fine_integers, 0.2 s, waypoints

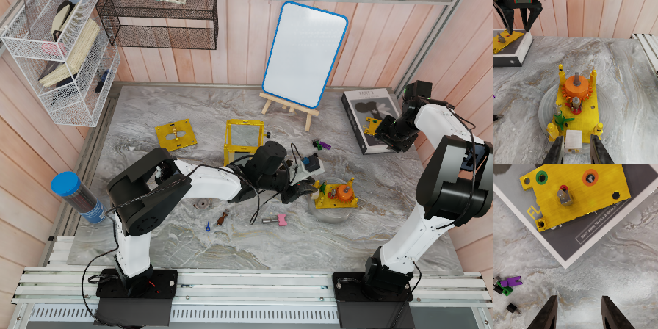R 409 -399 111, 34 -5 -94, -58 -79 -17, 36. L 239 -153 129, 11 -91 -41, -99 -11 -1, 23. Camera -151 41 839, 54 -2 -84, 1 -100 2
40944,-39917,11142,-28637,9808,-5321,3608,23902,-15261,12897,16121,-14459,10491,2295

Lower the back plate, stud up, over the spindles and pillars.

47716,-43136,10480,-30640,4818,-8425,3630,23904,-15259,12892,16120,-14442,10494,2382
